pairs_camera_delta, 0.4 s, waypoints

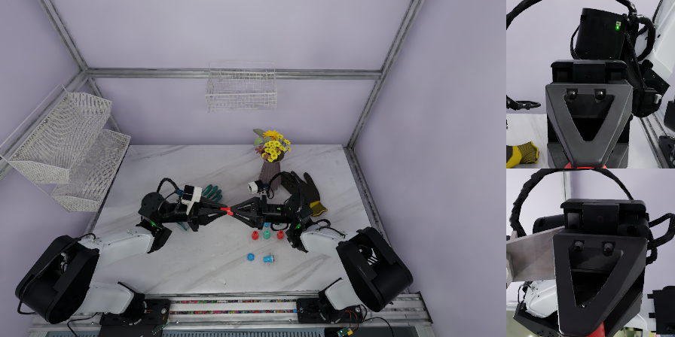R -53 127 695, -99 -7 -9, -11 65 75, 24. L -90 122 689, 100 -6 -6, 1 77 -64, 17. Camera 866, 1 -64 -77

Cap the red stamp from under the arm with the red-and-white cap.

R: position x=+1 y=+0 z=-1 rotation rx=+0.6 ry=-0.4 rz=+0.2 grip=+15 | L: position x=-4 y=+0 z=+1 rotation rx=+0.1 ry=-0.1 rz=-0.1 grip=-17
